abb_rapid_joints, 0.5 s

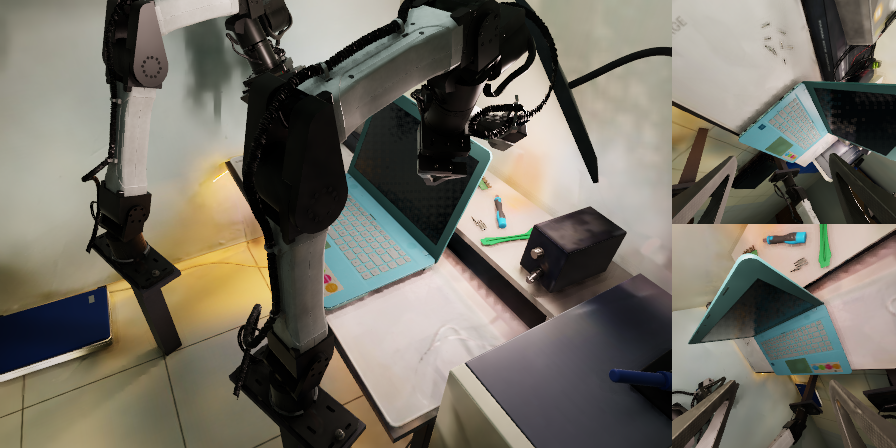R joints -8 92 103 -83 -21 47, 338 -215 265, 35 32 -88, -70 -54 -47, 94. L joints 4 113 113 -83 24 -32, 400 187 190, 13 -40 -90, 53 -74 41, 94. Camera -214 -503 632, 57 51 -65, 66 -75 0
T_ROB_R: MoveAbsJ [-8.3,92.4,103.5,-82.6,-21.5,46.9], vmax, fine, tool0;
T_ROB_R: g_MoveTo 94.0;
T_ROB_L: MoveAbsJ [3.9,113.1,112.9,-83.0,24.2,-31.9], vmax, fine, tool0;
T_ROB_L: g_MoveTo 94.0;

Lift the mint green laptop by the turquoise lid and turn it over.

T_ROB_R: MoveAbsJ [-9.2,99.0,104.8,-74.1,-33.1,72.2], vmax, fine, tool0;
T_ROB_L: MoveAbsJ [4.2,124.5,119.4,-82.6,40.0,-46.0], vmax, fine, tool0;
T_ROB_L: g_MoveTo 89.3;
